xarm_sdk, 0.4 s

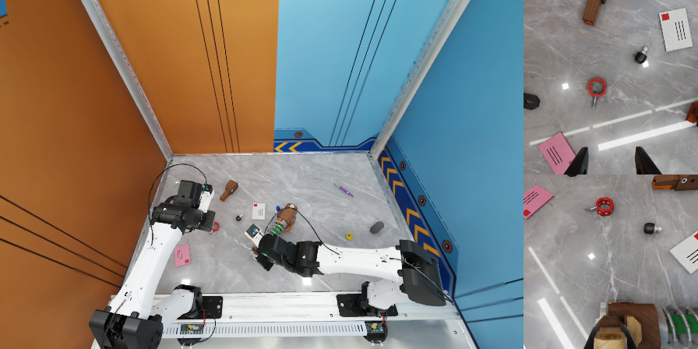R 166 76 128, 45 56 -70, 78 -63 0, 18. L 248 256 192, 41 -11 -91, -27 -96 0, 38. Camera -113 53 892, 63 0 -78, -1 -100 -2
right.set_servo_cartesian([166.1, 76.2, 128.2, 179.8, -45.6, 51.3])
right.set_gripper_position(160)
left.set_servo_cartesian([247.8, 256.2, 191.6, -179.9, -24.9, -15.4])
left.set_gripper_position(346)

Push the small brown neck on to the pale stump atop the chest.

right.set_servo_cartesian([166.1, 75.7, 128.6, 180.4, -45.5, 51.6])
right.set_gripper_position(0)
left.set_gripper_position(351)
